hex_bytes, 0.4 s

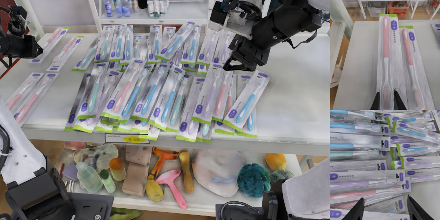R 141 300 459, -46 76 47, 38 -31 87, 59. L -449 371 657, 9 63 77, 99 1 -12, 17. Camera 417, -4 72 69, 100 5 0

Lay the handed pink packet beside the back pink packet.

80080080080080080058C7A18048457FE805804DF3
